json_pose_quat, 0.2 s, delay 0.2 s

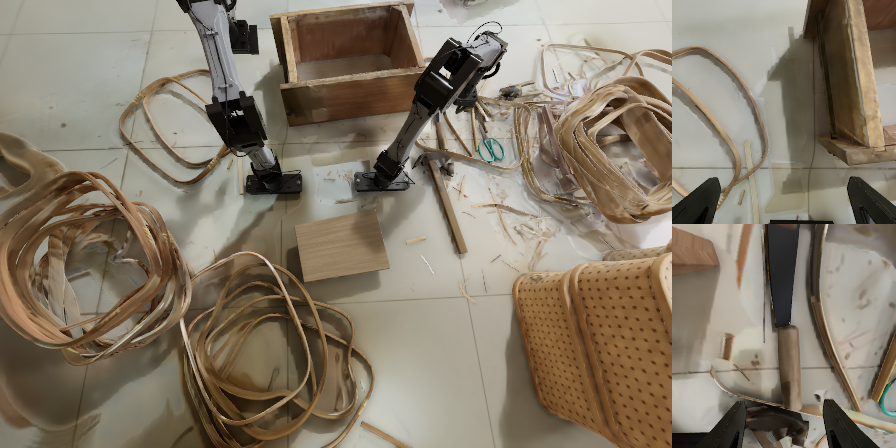R 232 -449 108, -1 2 -100, -6 -100 -2, 55. L 274 243 319, 47 1 -88, 1 -100 0, 92. Camera -414 5 898, 28 -3 -96, -4 -100 2
{"right": {"position": [0.232, -0.449, 0.108], "rotation": [0.008, -0.999, 0.031, 0.004], "gripper": 0.055}, "left": {"position": [0.274, 0.243, 0.319], "rotation": [0.004, -0.970, -0.004, -0.242], "gripper": 0.092}}

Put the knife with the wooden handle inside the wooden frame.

{"right": {"position": [0.226, -0.452, 0.059], "rotation": [0.012, -1.000, 0.019, 0.010], "gripper": 0.054}}
